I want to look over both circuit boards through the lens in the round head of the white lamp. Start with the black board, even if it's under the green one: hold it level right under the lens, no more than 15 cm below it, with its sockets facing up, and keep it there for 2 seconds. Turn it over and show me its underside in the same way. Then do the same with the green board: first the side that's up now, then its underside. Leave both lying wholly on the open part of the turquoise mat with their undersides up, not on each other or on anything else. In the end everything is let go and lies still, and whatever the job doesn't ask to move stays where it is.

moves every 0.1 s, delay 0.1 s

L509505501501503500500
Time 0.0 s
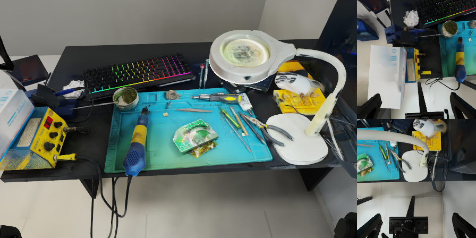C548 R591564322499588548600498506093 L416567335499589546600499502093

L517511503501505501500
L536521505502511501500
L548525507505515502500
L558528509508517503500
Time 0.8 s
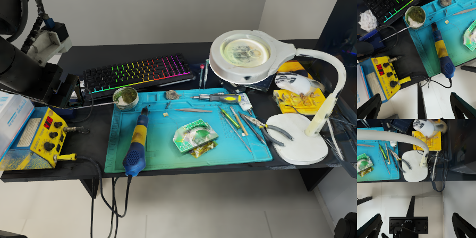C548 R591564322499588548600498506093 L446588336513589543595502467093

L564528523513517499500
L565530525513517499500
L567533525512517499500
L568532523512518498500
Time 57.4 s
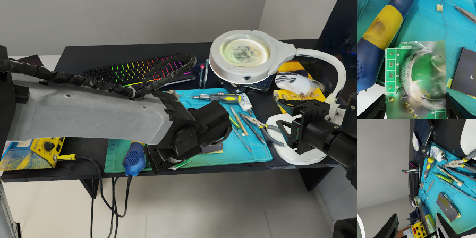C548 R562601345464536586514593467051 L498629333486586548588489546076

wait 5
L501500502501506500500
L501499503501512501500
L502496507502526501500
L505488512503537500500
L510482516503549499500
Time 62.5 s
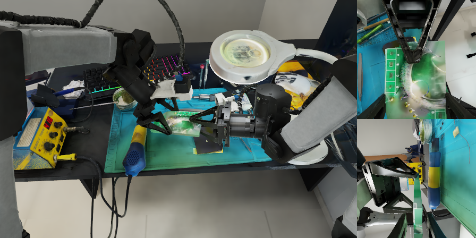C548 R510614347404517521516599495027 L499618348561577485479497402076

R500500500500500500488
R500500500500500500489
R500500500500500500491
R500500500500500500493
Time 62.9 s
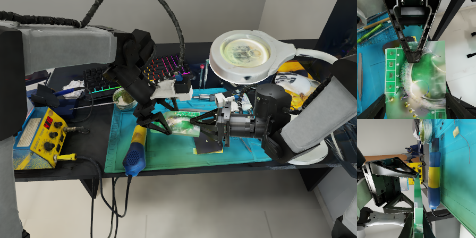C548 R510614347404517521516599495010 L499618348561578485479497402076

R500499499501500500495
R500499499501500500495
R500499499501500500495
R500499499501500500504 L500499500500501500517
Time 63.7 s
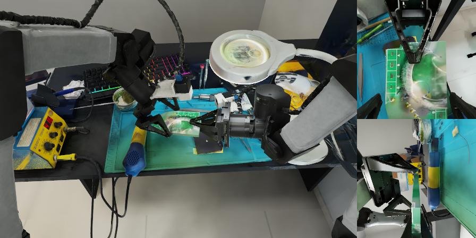C548 R510614347404517521516599495008 L499618348561578485480497402092

hold
L499495501502500500500
L498491502503499499500
L495480503506498498500
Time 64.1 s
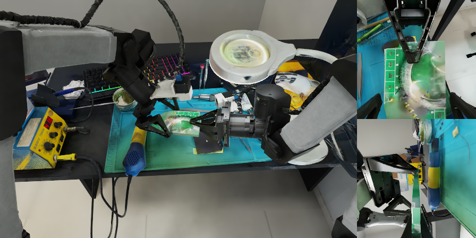C548 R510614347404517521516599495008 L499618348561578485480497402092

L493469504509497498500
R508498499 L494465503510496498500
R515496497 L496468501510496500500
R530486497501503502500 L498483499506497501500
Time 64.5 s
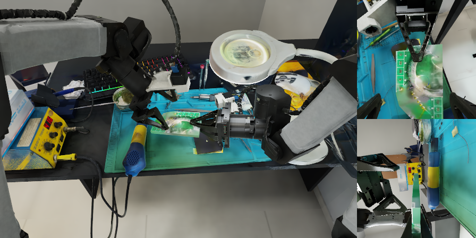C548 R510614347404517521516599495008 L497610349563578492481505402092

R543477499501505504500 L499495498502498501500
R552466502502509507500 L499501498
R554460503501510509500 L500502497
R551459503500510510500 L500502497
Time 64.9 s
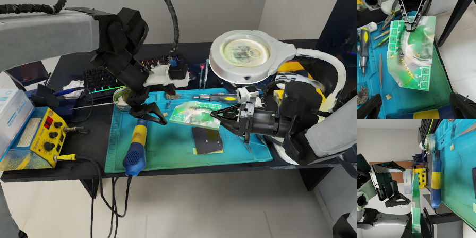C548 R525606349406512532512599499008 L496607350562578496483509402092

R547460503500509510500 L501502497
R535469501499506509500 L500500498
R525478499498503507500
R512489497496500505500 L501498500
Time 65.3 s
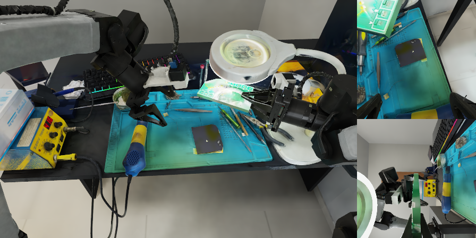C548 R540594351411502545503600503008 L496608349562579496484507402092

R505495496496499503500 L501497500
R501498496496498502500 L501498500
R501500497497498502500
R501500499497499502500
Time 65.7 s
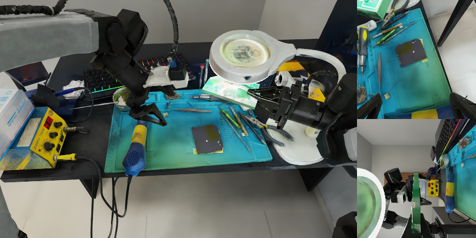C548 R542592351411500545501600502008 L496607349562578497484508402092

R501501499497499502500
R501502500497500501500
R501503500
R501503501
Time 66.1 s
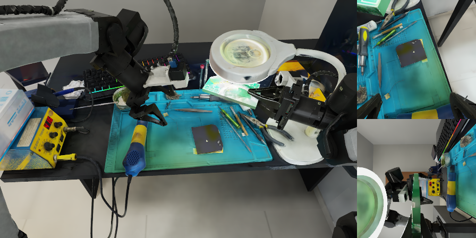C548 R542591350410499544500600501008 L496607349562578497484508402092

R501503501
R500503501
R500503500
R500502500
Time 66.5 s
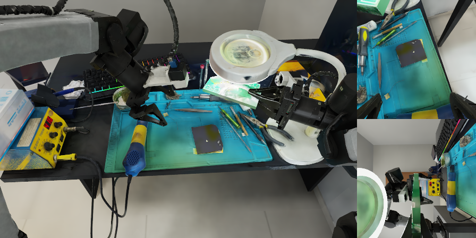C548 R542591351410499544500600501008 L496607349562578497484508402092

hold
hold
hold
hold
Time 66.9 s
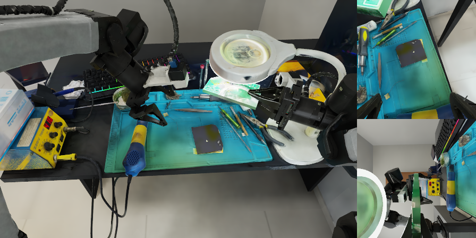C548 R542592351410500544500600500008 L496607349562578497484508402092

hold
hold
hold
hold
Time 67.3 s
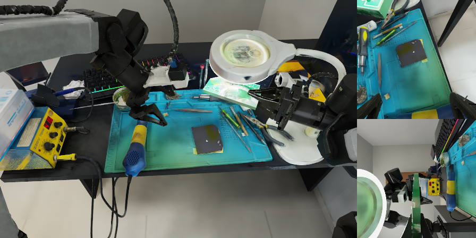C548 R542592351410500544500600499008 L496607349562578497484508402092

hold
hold
hold
hold
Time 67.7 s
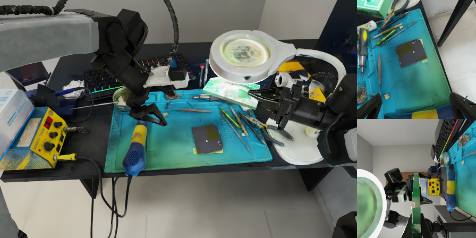C548 R542592351410500544500600499008 L496607349562578497484508402092

hold
hold
hold
hold
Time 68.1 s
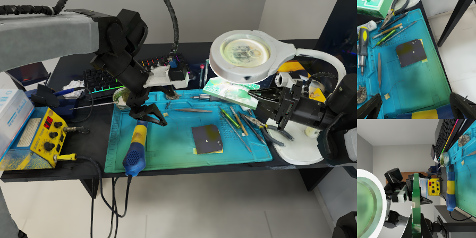C548 R542592351410500544500600499008 L496607349562578497484508402092

hold
hold
hold
hold
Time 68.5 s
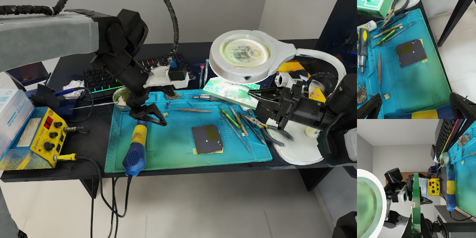C548 R542592351410500544500600499008 L496607349562578497484508402092

hold
hold
hold
hold
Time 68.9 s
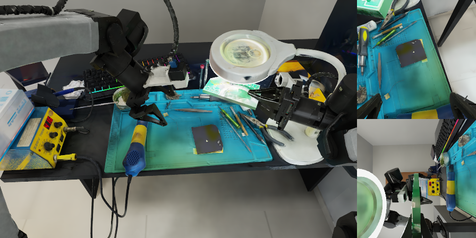C548 R542592351410500544500600499008 L496607349562578497484508402092

hold
hold
R501505496508500496500
R502511492515500492500
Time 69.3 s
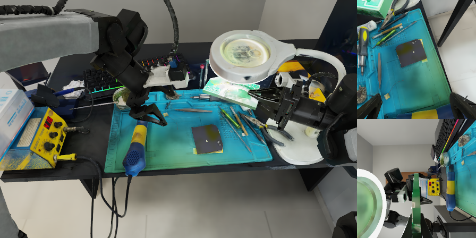C548 R542592350410500544500600500008 L496607349562578497484508402092

R504519488533500482500
R506524486548499475500
R506522488562498468500
R505518491572497464500
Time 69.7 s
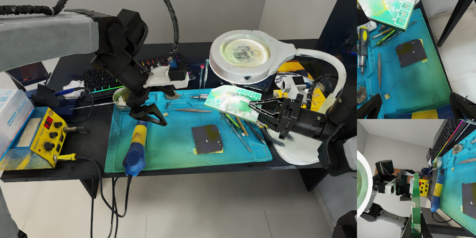C548 R544599347411502545515595526008 L496607349562578497484508402092

R503508497579496462500
R502504501581495461500
R501499505582495462500
R500495509582495462500
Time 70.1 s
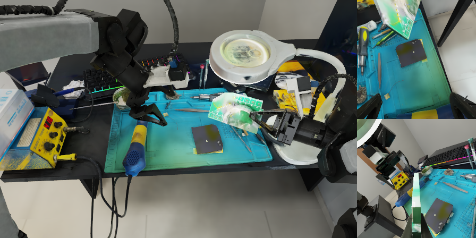C548 R545603345410502543539547579008 L496607349562578497484508402092

R499491512581496463500
R498489512580497464500
R497487511578499464500
R495483510578500464500
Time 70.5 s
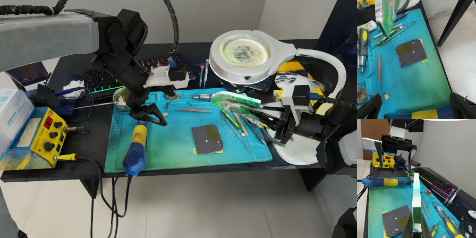C548 R545601347409500541538463584008 L496607349562578497484508402092

R494479508576502465500
R492478506572503467500
R494483505558504473500
R495487505545505478500
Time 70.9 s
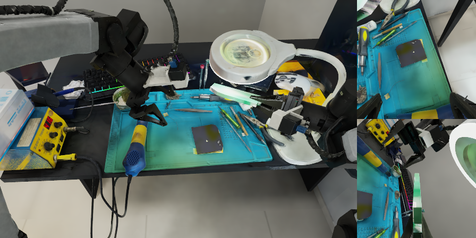C548 R543595347408498540516406531008 L496607349562578497484508402092

R498493506528504486500
R498496506515503492500
R499500506505502496500
R499499506
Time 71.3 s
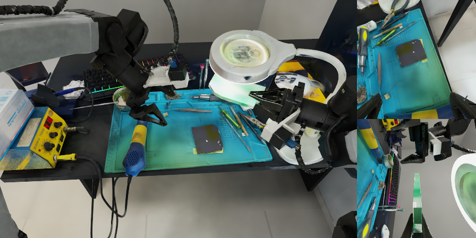C548 R542593348409498542502400500008 L496607349562578497484508402092

R499498505
R499497505
R499497504
R499499502
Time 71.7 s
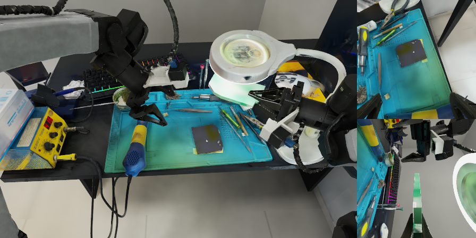C548 R542593349410499543501400499008 L496607349562578497484508402092

hold
hold
hold
hold
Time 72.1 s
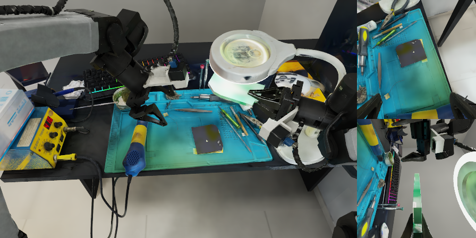C548 R542593349410499543501400499008 L496607349562578497484508402092

hold
hold
hold
hold
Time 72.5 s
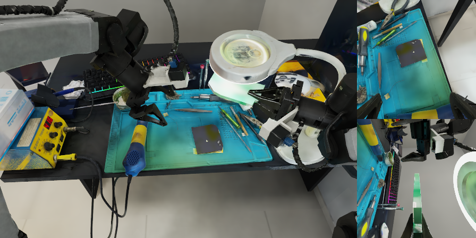C548 R542593349410499543501400499008 L496607349562578497484508402092

hold
hold
hold
hold
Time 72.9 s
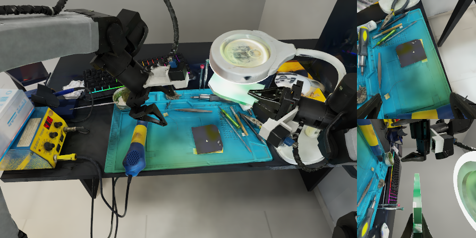C548 R542593349410499543501400500008 L496607349562578497484508402092

hold
hold
hold
hold
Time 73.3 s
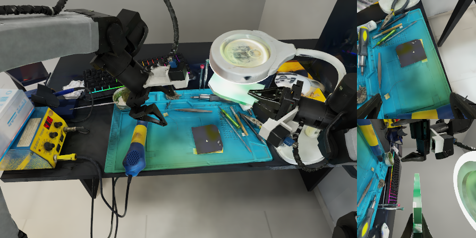C548 R542593349410499543501400500008 L496607349562578497484508402092

hold
hold
hold
hold
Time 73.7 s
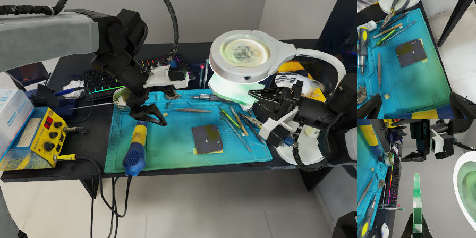C548 R542593349410499543501400500008 L496607349562578497484508402092

hold
hold
hold
hold
